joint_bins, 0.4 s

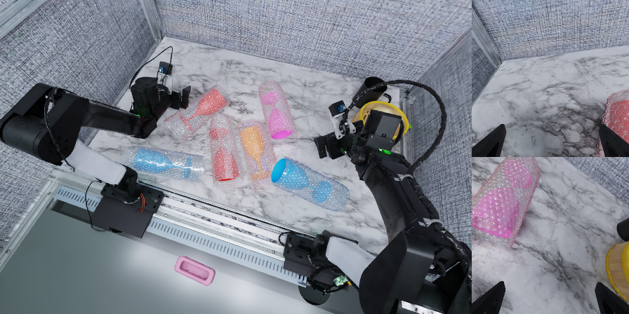R joints 0 71 41 -16 -19 -34, 337 -249 134, 66 32 -68, 59 -78 20, 93. L joints -4 84 21 45 -8 6, 387 298 123, 95 6 -30, 2 -99 -14, 93. Camera -91 -80 710, 41 13 -90, 30 -95 0

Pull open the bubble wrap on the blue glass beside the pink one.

130 133 173 46 122 75 255 128 128 128 128 128 128 255
